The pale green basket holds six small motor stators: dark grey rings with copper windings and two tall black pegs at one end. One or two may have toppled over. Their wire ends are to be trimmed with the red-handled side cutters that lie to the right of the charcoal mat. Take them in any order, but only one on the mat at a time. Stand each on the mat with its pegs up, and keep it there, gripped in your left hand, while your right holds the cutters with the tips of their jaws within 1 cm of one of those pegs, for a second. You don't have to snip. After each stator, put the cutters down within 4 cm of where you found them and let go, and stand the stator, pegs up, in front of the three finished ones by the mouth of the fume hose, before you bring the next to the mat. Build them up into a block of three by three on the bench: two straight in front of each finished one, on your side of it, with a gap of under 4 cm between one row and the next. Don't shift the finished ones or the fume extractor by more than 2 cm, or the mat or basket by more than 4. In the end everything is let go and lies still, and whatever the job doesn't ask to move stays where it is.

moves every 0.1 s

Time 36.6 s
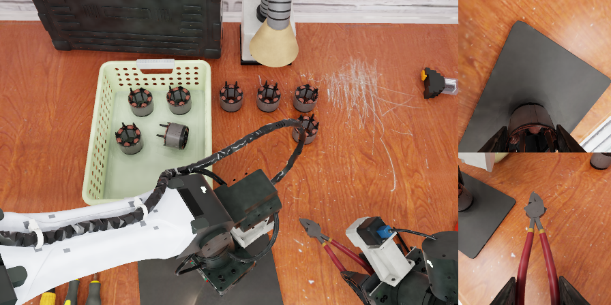C561 R551666289453573550575504566041 L502676290514599496564488424049

R495474508511485502500 L504513506502499501521
R495475508511484502500 L505510506502500500521
R496475508511484502500 L509509509504499499513
R496476508511484502500 L512508512505499497500
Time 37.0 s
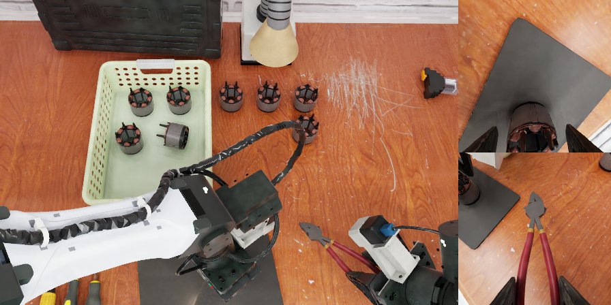C561 R552666289449574544569505573041 L502677290514599496564488424069

R496476507511483502500 L515507515511498492500
R497476507511482502500 L516506517518498487500
R499477508510482502500 L513505515521497485500
R499478507510482501500 L515498514522497482500
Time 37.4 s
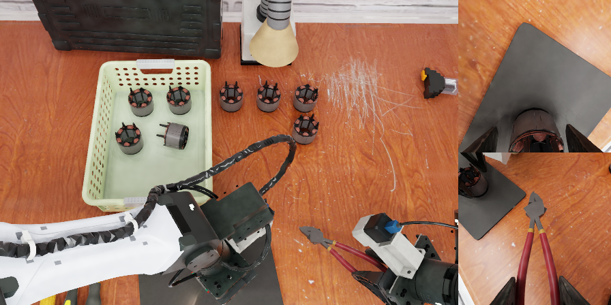C561 R554665289444574537560505580041 L501679291521598506564491424069

R499480506510482501500 L519492516523497480500
R499480505510482502500 L519491516523497480500
R499481505509482502500 L518492515522497481500
R500481505508482502500 L517492515521497481500
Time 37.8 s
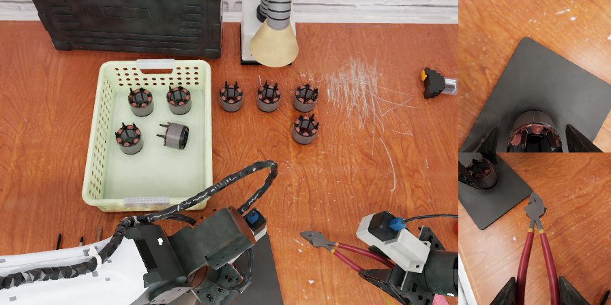C561 R556664290440575529548505587041 L502679291534591522563495423069

R500482505508482502500 L517491515521497481500
R501482505507483502500 L516489514521497481500
R501484506507487502500 L517488514521497481500
R501485508506491502500 L516486513520497481500
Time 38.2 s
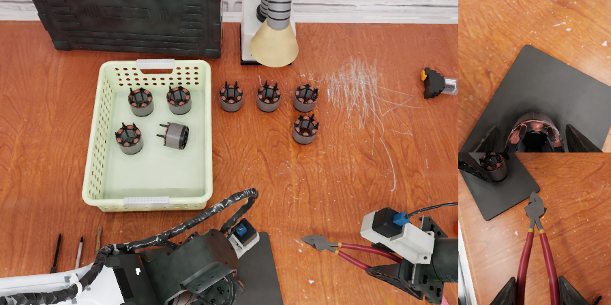C561 R558663291438576520537506593041 L502679291544583535563499423069

R499488505505494502500 L513491510516497485500
R498490503505496502500 L509495506513498488500
R497490502505497502500 L510494506510499490500
R497490502504498503500 L509493507508498492500
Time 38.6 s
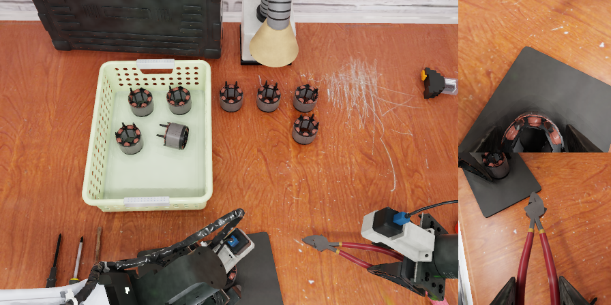C561 R558663291438576519533504594041 L502680290549577541563500423069

R497490502504499503500 L510491509506498493500
R497490502503499503500 L510492508506498494500
R497490502503500503500 L508493507505499495500
R497490502503500503500 L508494507505499495500
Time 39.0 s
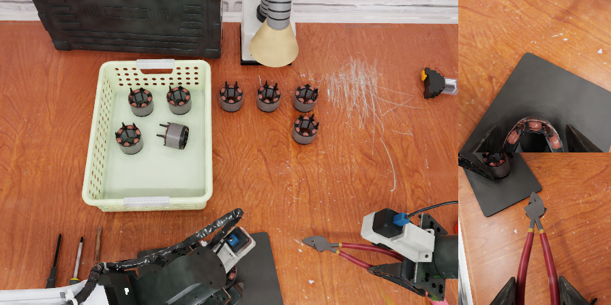C561 R558663291438576518533504594041 L503679291551575543564500423069

R497490502503500503500 L507495505504499496500
R498491503503500502500 L505497504503499497500
R498494503 L503500502
R499497501 L501501501
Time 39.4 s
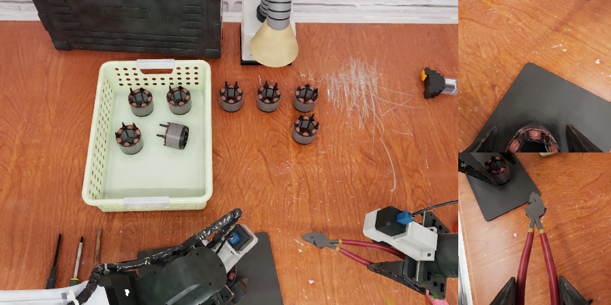C561 R557661292436574520533502595041 L504678293553571546565501424069

L500502500
hold
hold
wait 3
R493505491498504499500 L491503495499500501500
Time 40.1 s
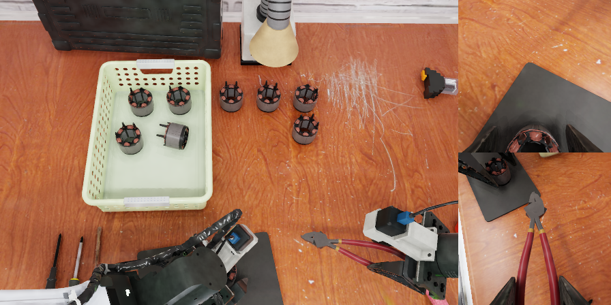C561 R557660292436574521533502594041 L504678293553572546565501424069

R485509483496508498500 L483506490499500502500
R478511477497509498500 L488502492
R478514476497510497500 L499492498501500498500
R480512487499511497500 L505490503501500497500
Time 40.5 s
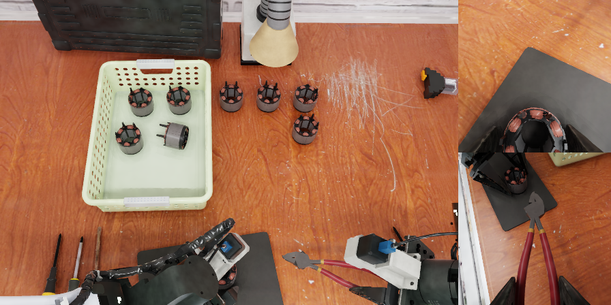C561 R548660282435573522532500595041 L500681290552573544564502423069

R481509497501511498500 L504491503
R481514498499507498500 L504491503
R480518497497503497500 L504491503
R487512503499504497500 L504491503
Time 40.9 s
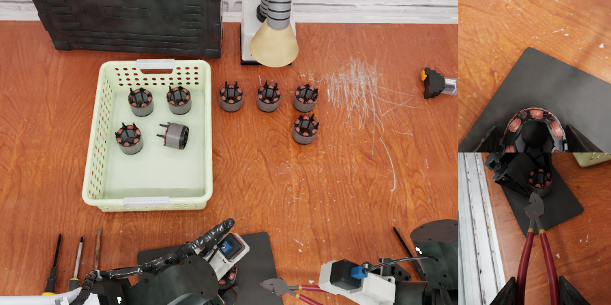C561 R540663274434574514527505596041 L501681290552573544564502423069

R493504512502506499500 L504491503
R499499519505508500500 L504492503501499498494
R500499519506507499500 L504494502501500498494
R500500517506506499500 L503496502500500499488
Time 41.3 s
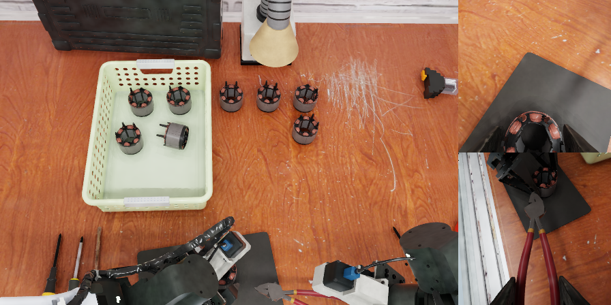C561 R539663274435574514528507596041 L501679291553572545564501423062

R500500517507505499500 L501498502500500500491
R500500517507505499500 L501498500500500500495
R500500516507504499500
R500500514506503499500
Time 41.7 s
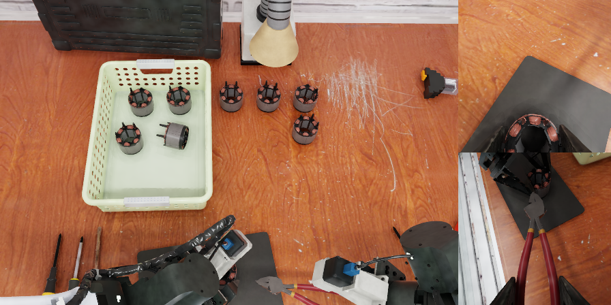C561 R539663276435574518531505595041 L502678291553572545564501423055

R500501510505502499500
R500502506503501500500 L499501500500500500494
R500502503 L500501500500500500494
L500501500500500500488
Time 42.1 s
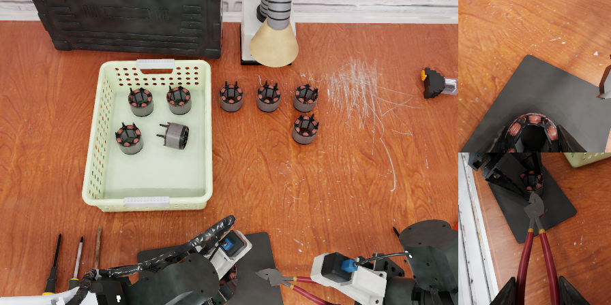C561 R539663278436574521532501595041 L502678291553572545564501423049

L500500500500500500488
L499501500500499500488
L499500500500500500494
L499501500500500500494
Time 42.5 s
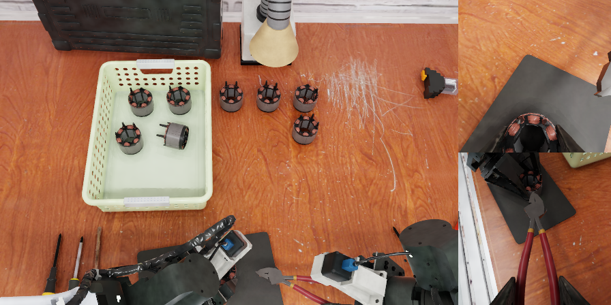C561 R539663279436574521533501594041 L502678291553572545564501423047

L499501501500499500494
R500500498 L500500500500500500504
R500500498
R500500498
R499500498
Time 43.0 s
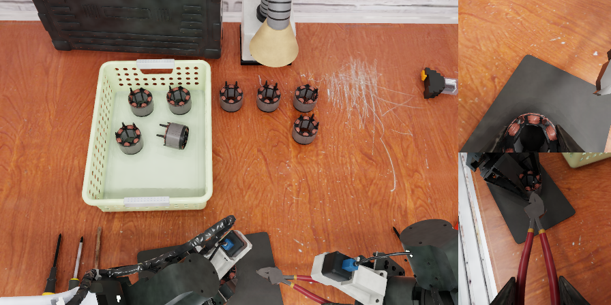C561 R539663279436574521533501595041 L502678291553572545564501423047

R499500498
R499500498
R499500498
R500500498
hold
R491502508502502501500 L500502500
R481505517504504502500 L501504500
R478508518504504501500 L501504500
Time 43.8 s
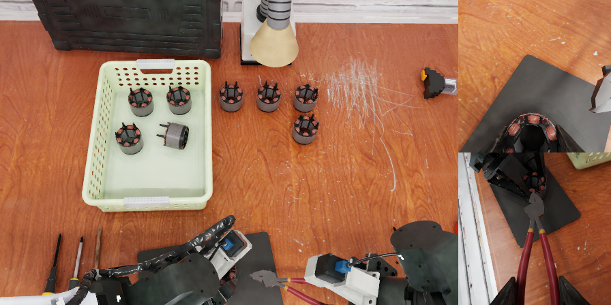C561 R536666278435574519530502595041 L502678291553572545564501423047

R480507519504505501500 L500503501
R487506515504505500500 L500503501
R491507510502503499500 L500503500
R494502509502503500500 L501503500
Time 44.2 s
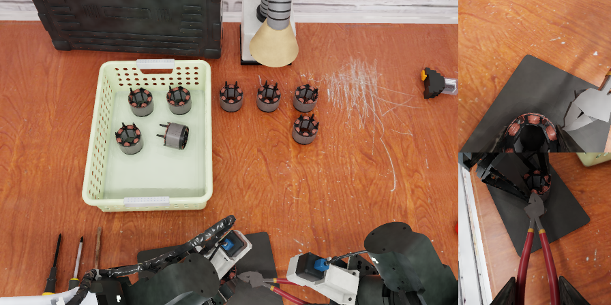C561 R532669279436575517530504595041 L502678291553572545564501423047

R496496510503503501500 L501503500
R497493510504503501500 L500503500
R497493509504503501500 L500503500
R498494509504503501500 L500503500
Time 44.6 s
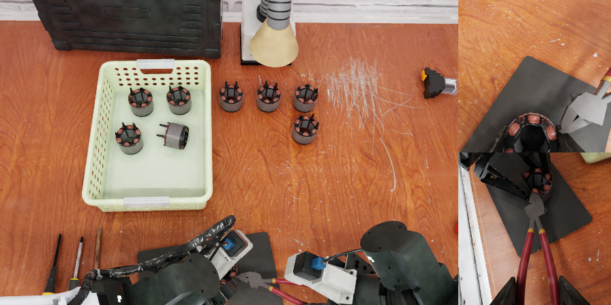C561 R532670279437575517531505595041 L502678291554571545564501423047

R498493509504503501500 L499503500
R498494509504502501500 L498503499
R498494509504502501500 L498503499
R498494508504502501500 L498503499
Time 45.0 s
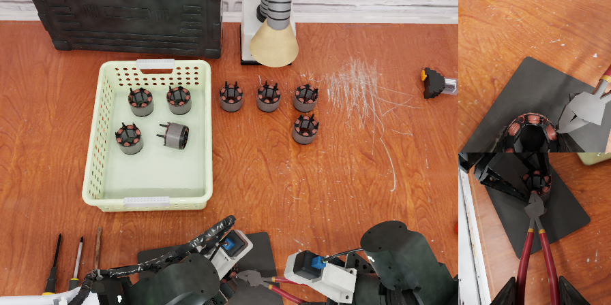C561 R532670280436575518531504595041 L502678291554571545564501423047

R498495507503502500500 L498503499
R499496505 L498503499
R499496503 L498503499
R498495502 L498503499
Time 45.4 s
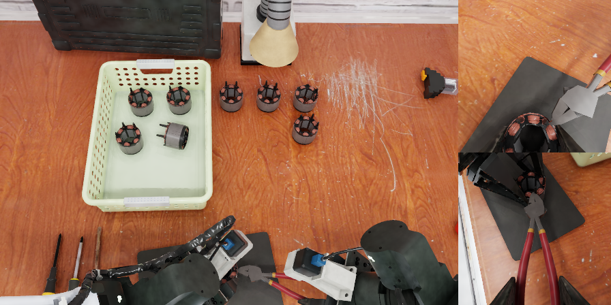C561 R532669281437575520533502594041 L502678291554571545564501423047

R498496501 L498503499
R498497501 L498503499
L498503499
L498503499
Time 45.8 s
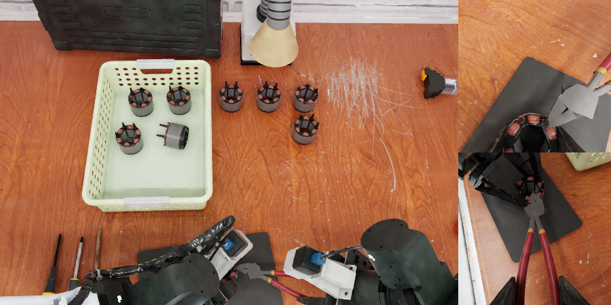C561 R531668282437574521533501594041 L502678291554571545564501423047

L498503499
L498503499
L498503499
L498503499
L498503499
L498503499
R511495489497498499500 L498503499
R521490479494496498500 L498503499
R530490482494503497500 L497494499498500504500
R535495488495509497500 L496485499497501506500
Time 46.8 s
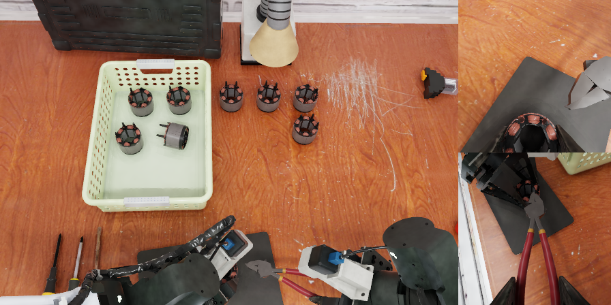C561 R536662281436573525536500593041 L502678291553572545564501423047

R530508499497521497500 L502472503498500503500
R524515508499530497500 L508459506500500498500
R516517510500532498500 L510464505502500495500
R516519512499533498500 L508475503502501495500
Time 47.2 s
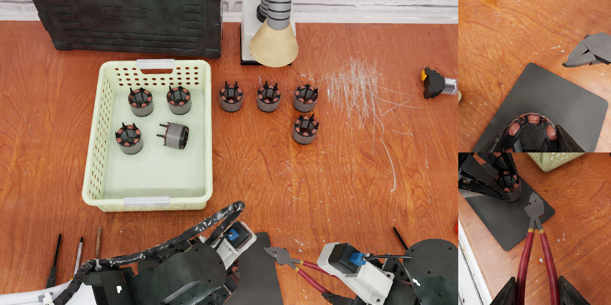C561 R541662282442571539554498584041 L503673292551573545564502423047

R517515515501534500500 L504485501501501497500
R517510518503534501500 L503487500
R516507518504534502500 L504486501501501497500
R517507519504535502500 L505485501501501496500
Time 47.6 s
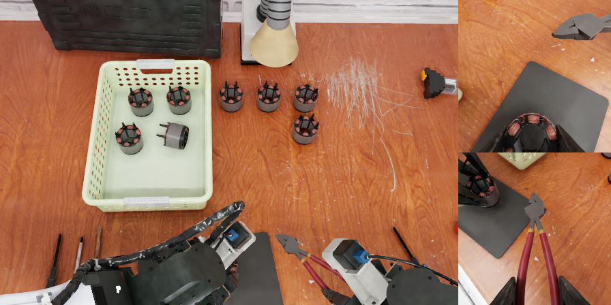C561 R542663283451570552572499569041 L502673292550574544564502423047

R516503519505537504500 L506485502501501496500
R517501520506539505500 L506484502502501496500
R518502519506540504500 L500474500500500500500
R519501519507541504500 L495464499499499504500
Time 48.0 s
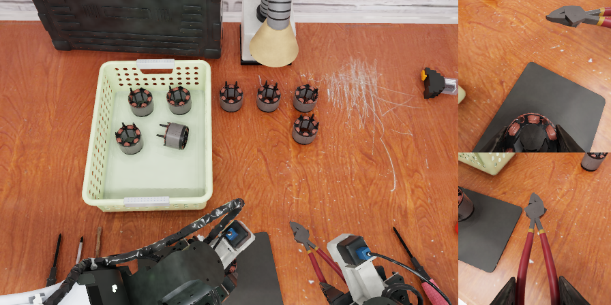C561 R543665284466570563588500547041 L502670291550574544564502423047

R519500517507541504500 L494450508500494503500
R517497515508539504500 L493445516502489502500
R518497514508538503500 L492456536503476503500
R520499513508537502500 L491466552504466504500
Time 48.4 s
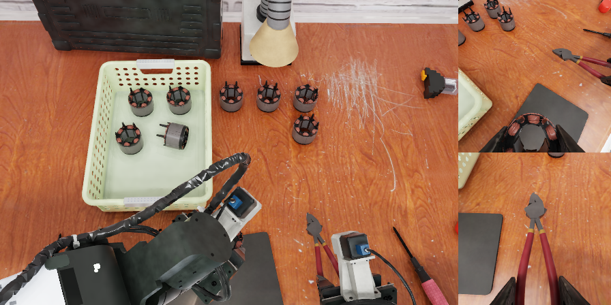C561 R543667286486571569599503516041 L504651298548572551572502431047

R517501514508536501500 L491483564504459505500
R514502514508534501500 L490497567504456506500
R518516510507523497500 L488504564503457507500
R525528507505514493500 L488504560503459507500
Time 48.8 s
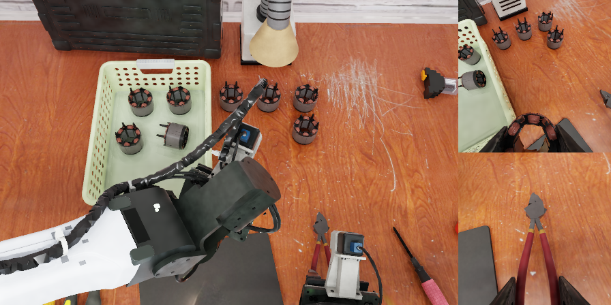C561 R541672287503572569599507489041 L505648318521572566593507463047

R526522505505507491500 L488501553504462506500
R524511505506504490500 L487499548504465507500
R520500506506502492500 L486500541504469508500
R521498506506502491500 L485502536503471509500
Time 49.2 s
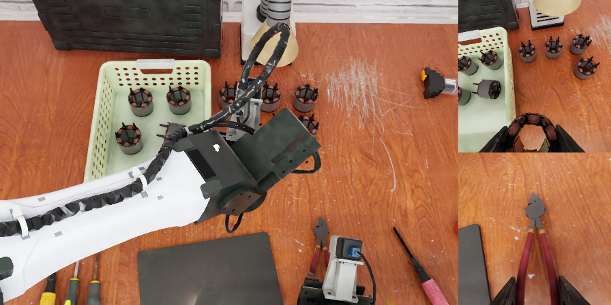C561 R541676287504572569599508486041 L507647334498571570599509493047

R523499506506502490500 L483503531503474509500
R524499505505501489500 L483504528502475510500
R524499505505501489500 L482503525502478510500
R525499505505501488500 L483503523502479511500
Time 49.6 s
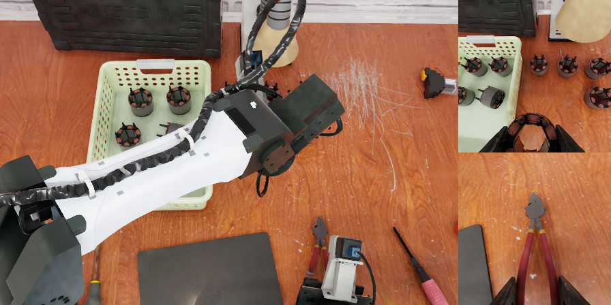C561 R541676287504572569599509485041 L508647344483570569598510515047

R524499505505501489500 L482504518501481511500
R521498505505501490500 L482504516501483511500
R514497504504501493500 L482507514501484511500
R507496503503500496500 L482509514502485511500
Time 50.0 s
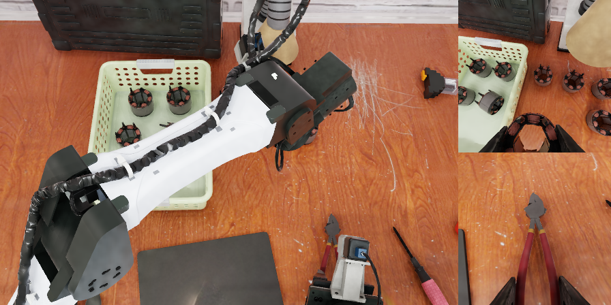C561 R546676288510569571599502485041 L509647351473570566595509529047

R503498502 L487517518503486509500
L490526521504487507500
L492541517504491506500
L491552512503494506500
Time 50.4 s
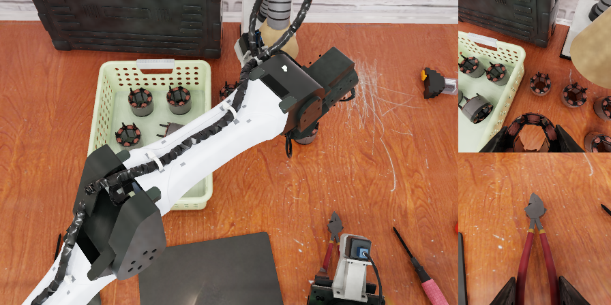C561 R547676288511568572599501484041 L509655358468569565592507538047

L488556505501496507500
L489552504502498507500
L493542504502498504500
L496537502501499503500
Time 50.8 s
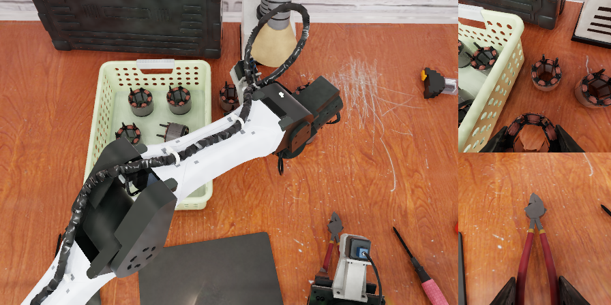C561 R547676288511568572599500485041 L508670358466569564592509539047

L497524502501499503500
L495518500500499504500
L493516498499499506500
L491516496498499507500
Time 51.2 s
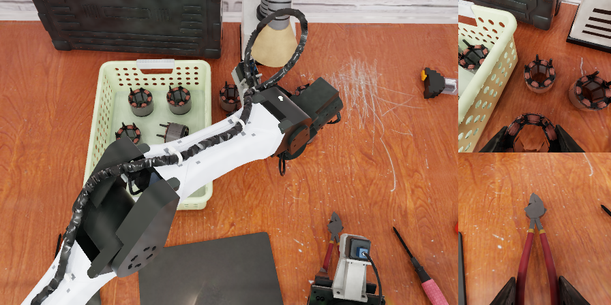C561 R547676288511568572599500485041 L510671360468569565592505539047

L490516495498499507500
L489516495498499507500
L490514496498499507500
L492509497499499506500
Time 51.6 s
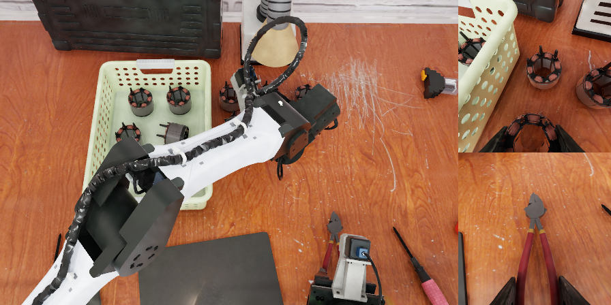C561 R547676288511568572599501485041 L508675358466569564592509539047

L494502499500499504500
L496495500501499503500
L497493501
L499493502
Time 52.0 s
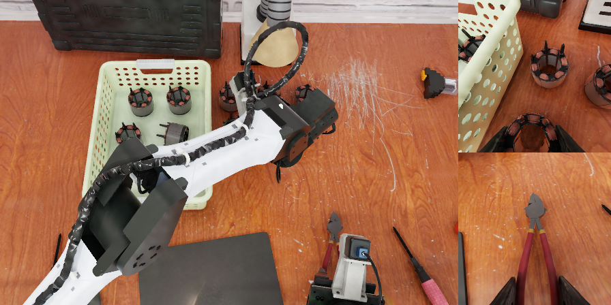C561 R547676288511568572599501485041 L507676358463568563591513539047

L501494502
L502495502
L502498501
hold
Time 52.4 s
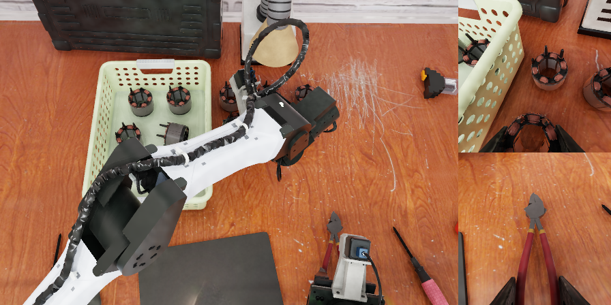C561 R547676288511568572599501485041 L507675358463568564591512540047

hold
hold
hold
hold
R499509500501500501500 L499505504
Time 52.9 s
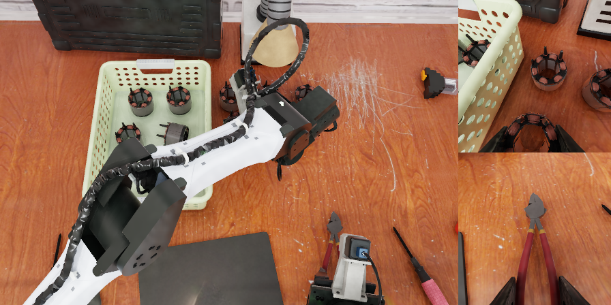C561 R547676288510568572599501485041 L507675359463568564591512540047

R498517500503501502500 L498509509500501498500
R500520499 L496513509
R499517499502500501500 L495515509500500499500
R497510500502500502500 L496518503
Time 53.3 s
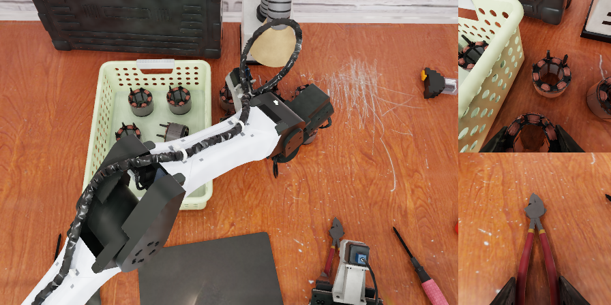C561 R548682288512568572599499484041 L506677361463567564590510541047

R496508501501500501500 L500517499
R497507498499500500500 L500520495496502502500
R499507496497499499500 L498523492494502503500
R499506495497499499521 L498520493494502502514
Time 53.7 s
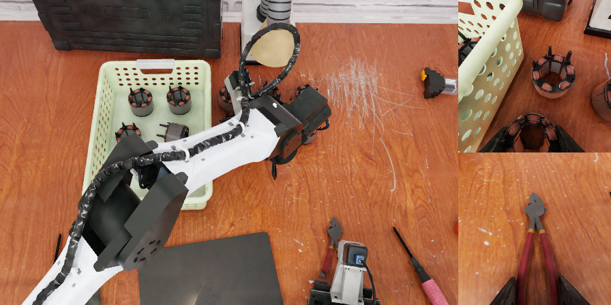C561 R548683288512568573599500484044 L505679361462567564590511542049

R499506495497499499521 L498516494494502502511
R499506496497500499514 L499516494494502502507
R500506496497500499500 L499516494494502502500
R499506496497500499500 L500516494495502501500
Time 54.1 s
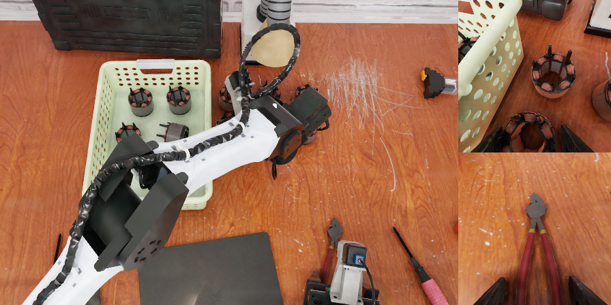C561 R548683288512567573599500484061 L505679361462567564590511542059

R499506495497499499500 L499515494495502501500
R502506495496499498500 L498514492494502502500
R505506494495500497500 L495514491493501503500
R505498493493500497500 L496493490494501503500
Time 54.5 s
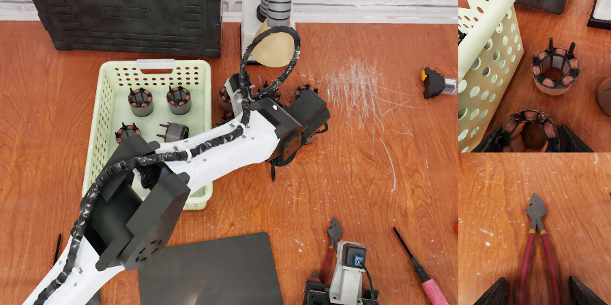C561 R548683288512567573599500484061 L505681360461568562590514540059

R505489493492501496500 L496472488495500504500
R504481494493501497500 L501451490496501502500
R502474497496501498500 L505435492
R498472501499501500500 L511427495501506497500
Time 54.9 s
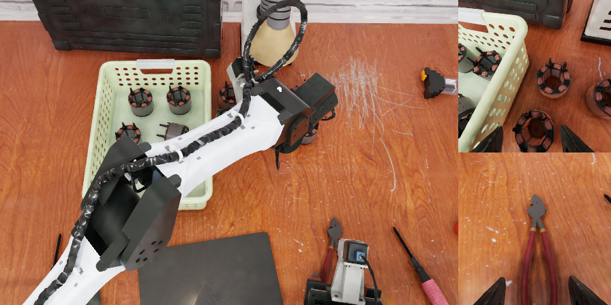C561 R547678287512571570599499484061 L506668361462568562591515540059

R495471503500501502500 L514425497502510494500
R498480503 L509448497501514495507
R503489502501501499500 L509457501502517493507
R506496502 L506465502502519493500
